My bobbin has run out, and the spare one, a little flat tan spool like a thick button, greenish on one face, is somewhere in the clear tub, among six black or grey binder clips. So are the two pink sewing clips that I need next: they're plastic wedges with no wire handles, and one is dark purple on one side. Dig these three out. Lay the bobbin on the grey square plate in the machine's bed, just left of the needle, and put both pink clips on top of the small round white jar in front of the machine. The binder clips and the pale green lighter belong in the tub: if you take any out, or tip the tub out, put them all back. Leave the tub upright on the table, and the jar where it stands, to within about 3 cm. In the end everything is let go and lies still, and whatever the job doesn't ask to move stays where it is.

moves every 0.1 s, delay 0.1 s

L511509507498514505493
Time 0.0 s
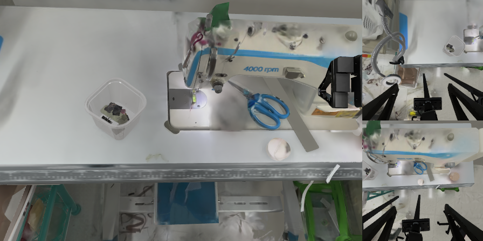C559 R573594323499588547600500503093 L427596317501590544600497502093

L522518513495529509493
L534530522492546515487
L538537527491556518491
L540539530492562521486
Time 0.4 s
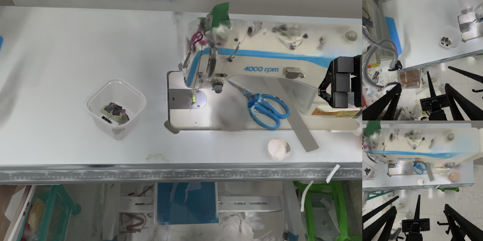C559 R573594323499588547600500503093 L437604322508593535594505465079

L540538529493565522490
L540536529493567522485
L539535529493568522490
L539532531494568521486
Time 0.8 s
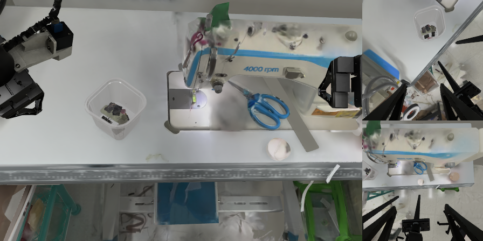C559 R573594323499588547600500503093 L451618331507598518549512414060

L538531530494568521491
L535534525493566520489
L531537520492563520493
L522534512493552517494
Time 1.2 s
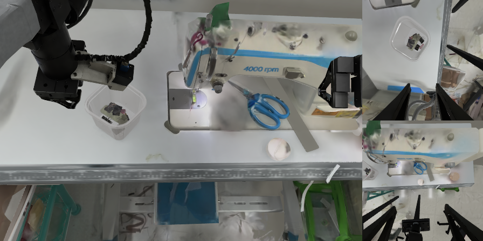C559 R573594323499588547600500503093 L463629339498599510490510401047

L515528508494542513500
L507516505496529509500
L503509503498520506500
L500504502498512504500
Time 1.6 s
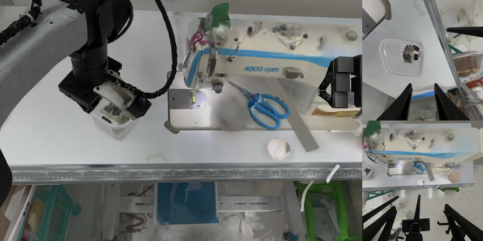C559 R573594323499588547600500503093 L469638342489599507450501414043

L500502500498507503500
L500502498498504502500
L500502498498503501500
L500502498498502501500
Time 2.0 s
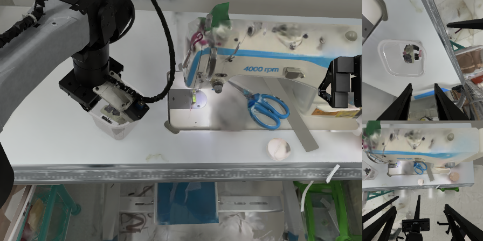C559 R573594323499588547600500503093 L469638343488599509446501416043

L500502497497502501500
L500502496497501501500
L500501496
L499500496
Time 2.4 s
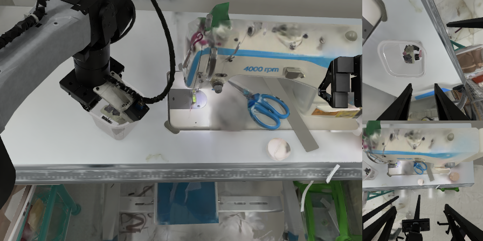C559 R573594323499588547600500503093 L469639343488599507444499417043

L500499498
hold
hold
hold
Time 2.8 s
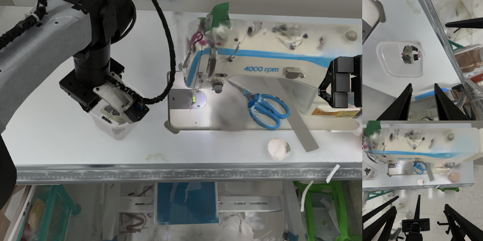C559 R573594323499588547600500503093 L469638343488599507444499417043

hold
L499508501510500509500
L497516502520500519500
L495523504531500528494
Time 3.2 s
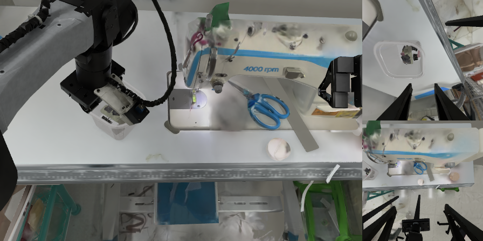C559 R573594323499588547600500503093 L469643341479597509442495418043

L494515513542499532494
L493506523544498526493
L492501528541497520500
L494499526532496511490
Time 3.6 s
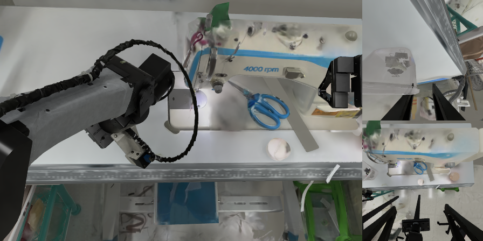C559 R573594323499588547600500503093 L469654339454581536437499422034

L493502520522495505492
L496500515515496501490
L496501510510497500494
L496501506507497500486
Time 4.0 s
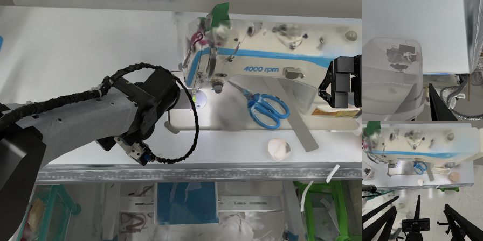C559 R573594323499588547600500503093 L468655343450573547439508421021

L495501503505497501489
L495501502504497501484
L495500501504498501490
L496501501503498500500
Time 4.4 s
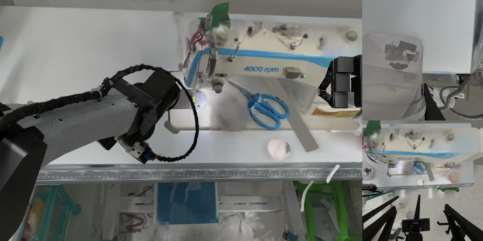C559 R573594323499588547600500503093 L468655344449572548439510421005

L497501500
L498501499
L498502498
L499502498
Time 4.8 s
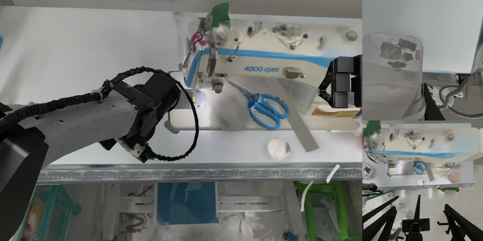C559 R573594323499588547600500503093 L468654344448570549440512421005

L499502498
L499502499
L499502499
L499501498
L499501498
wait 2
L505489502493501491496
L509477504487502483496
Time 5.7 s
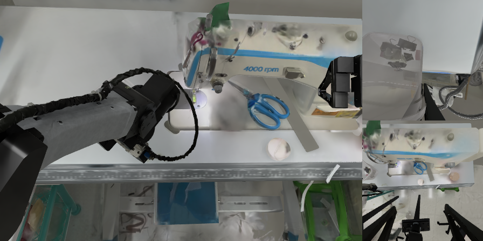C559 R573594323499588547600500503093 L467655344449571549441512420005

L511467505482498471496
L516458506481495463496
L517463503483484462496
L517473497485476464496
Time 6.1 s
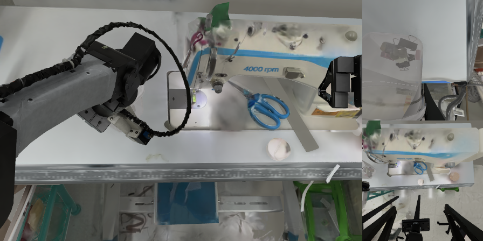C559 R573594323499588547600500503093 L468647347471591530453514413005

L519493490486468469496
L520508485486464473496
L523507489490461474496
L527498499495459473496
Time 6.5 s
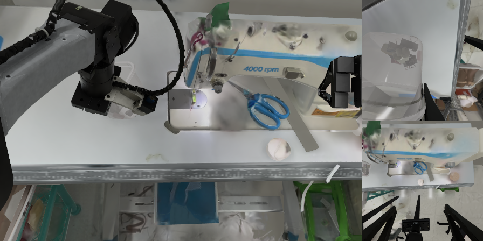C559 R573594323499588547600500503093 L470649344490599509489508401005

L531485511505458472496
L533479519511457471496
L534478523515457471496
L535473526517457470496
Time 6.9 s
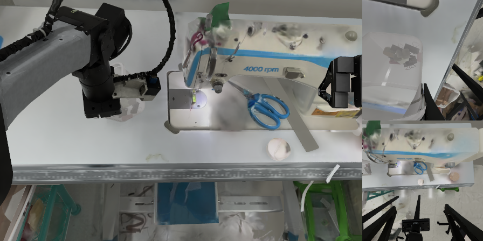C559 R573594323499588547600500502093 L476652343507599508532505406005

L536469532522457470496
L538469537525458470496
L537475537526459471496
L539478539528460471496
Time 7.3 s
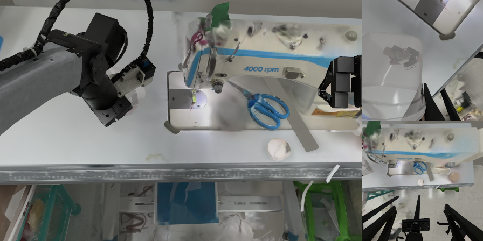C559 R573594323499588547600500502093 L482653345520595525570504429004

L536480539529464474496
L531478542532467478496
L527477540531472480496
L525477536530476482496
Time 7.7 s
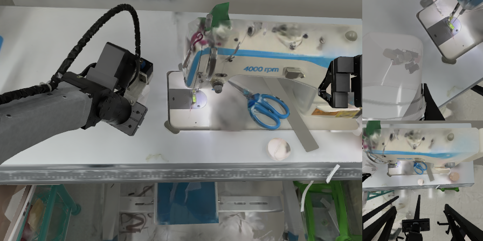C559 R573594323499588547600500502093 L489658349524585548589500455004

L520475531528485485496
L517473528527494487496
L515469528528498488496
L515467528528499488496
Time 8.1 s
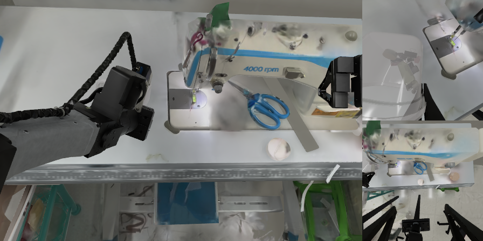C559 R573594323499588547600500502093 L492660352527573563593497464004

L515467526528499488496
L515467526527499488497
L515465526528499488497
L514464525529499487497
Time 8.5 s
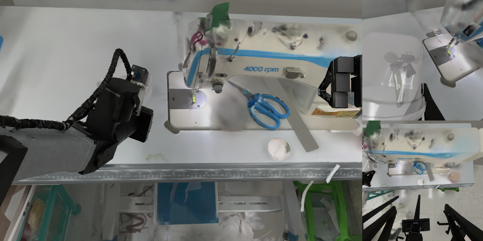C559 R573594323499588547600500502093 L494659355532560574593495463004

L514466524528499488497
L514468525528499488497
L513471522522499491497
L511474518517499493497
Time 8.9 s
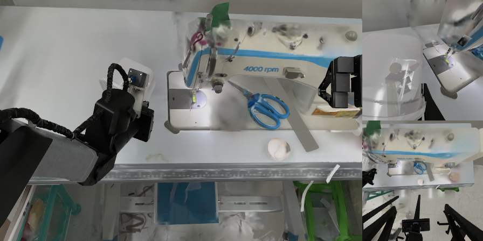C559 R573594323499588547600500502093 L496659358537544582592493462004

L509474514513499495497
L508474512511499496497
L508475511510499497497
L508475511510499497497
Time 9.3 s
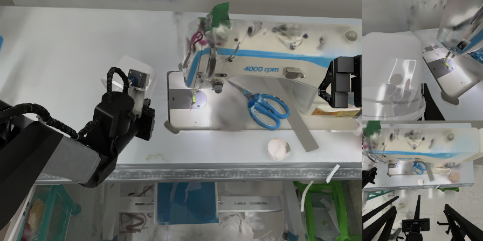C559 R573594323499588547600500502093 L496659359537542583592493462004

L508475511510499497497
L508475511510499497497
L506476511510498497497
L506479510508499497497
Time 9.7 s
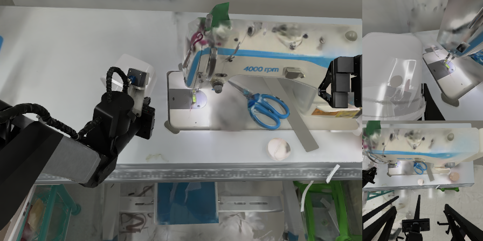C559 R573594323499588547600500502093 L496656360536539585593493463004

L506485507506500498497
L503493503503500499497
hold
L500503499
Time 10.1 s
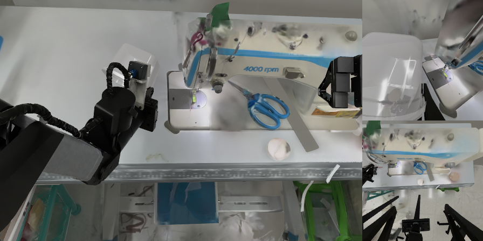C559 R573594323499588547600500502093 L498652363537532587593493463004

L500504499
L499504499
L499503499
L499503499
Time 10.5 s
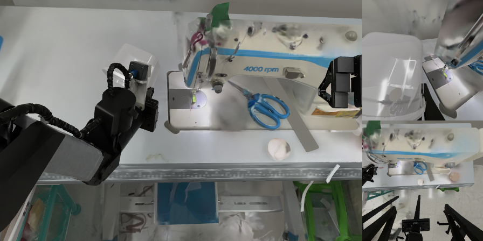C559 R573594323499588547600500502093 L498652362537532587593494463004

L500503499
L499503499
L500502499
L499502499
L496479500482504511497
L493456502465507521497
L468456480458515527497
L440474452454522529497
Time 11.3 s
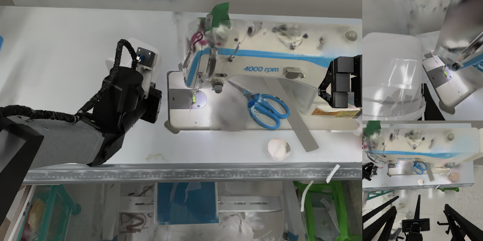C559 R573594323499588547600500502093 L499639368536548580592498460004

L415517429451527535497
L404543418450531537497
L406537419456535534497
L416516426466538528497
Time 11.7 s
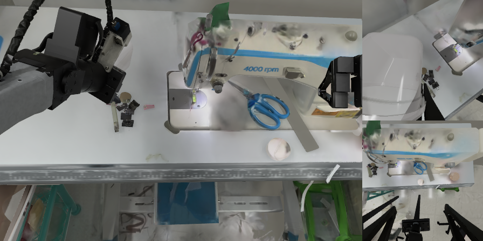C559 R573594323499588547600500502093 L469643356525585547582508443004

L425501437473541528497
L427498445476544530497
L428505452476546536497
L425517456474546541497
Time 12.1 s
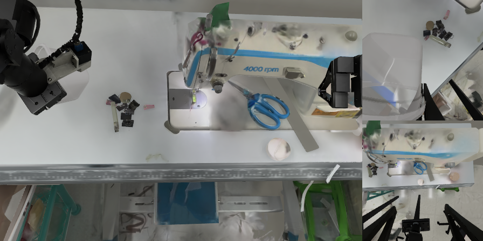C559 R573594323499588547600500502093 L447642345512596525558514420004

L436516468477539547497
L445507482484534551497
L463497490492524554497
L479496492496517555497
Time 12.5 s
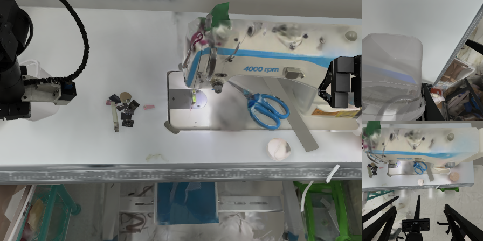C559 R573594323499588547600500502093 L428647339469595511513516402004

L492501491498509549497
L496504491500503543497
L494511491499498529497
L493514489498496518497
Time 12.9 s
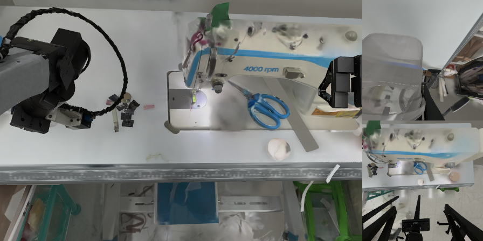C559 R573594323499588547600500502093 L432650339436575516493515401004

L491510489497496510497
L491509488497497506497
L493506488497498504497
L493504488496498504497
